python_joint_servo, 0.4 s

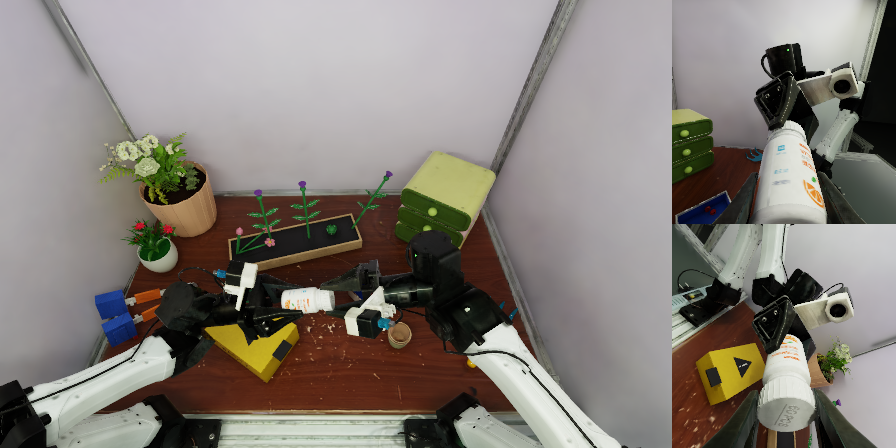R joints 29 55 57 -23 -58 -71, 161 -49 343, 0 98 -22, 61 17 77, 40. L joints -38 62 30 51 50 -20, 163 11 327, 0 -98 19, -99 2 11, 42. Camera -113 -69 877, 64 2 -77, 0 -100 -2
right.servo_j([0.513, 0.957, 1.000, -0.395, -1.005, -1.243])
right.gripper.move(0.040)
left.servo_j([-0.663, 1.082, 0.517, 0.895, 0.871, -0.355])
left.gripper.move(0.042)

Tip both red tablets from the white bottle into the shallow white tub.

right.servo_j([0.516, 0.959, 0.994, -0.378, -1.000, -1.115])
right.gripper.move(0.034)
left.servo_j([-0.664, 1.083, 0.516, 0.894, 0.867, -0.236])
left.gripper.move(0.036)
